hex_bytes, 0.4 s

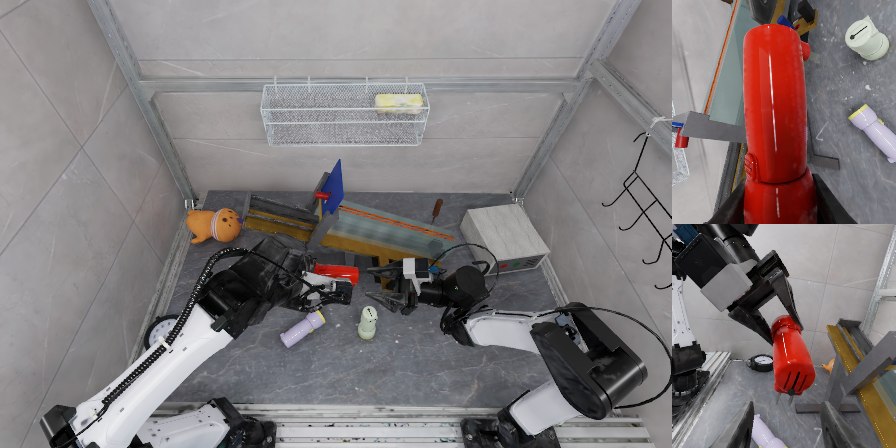R 73 634 363, -99 -15 7, 9 -13 99, 49. L -55 610 370, 32 70 63, -12 69 -71, 44. Camera 896, 0 77 63, 100 0 0

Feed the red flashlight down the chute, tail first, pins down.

7FD8057FB801803D9376D70E5E870E7D27008ACFFF
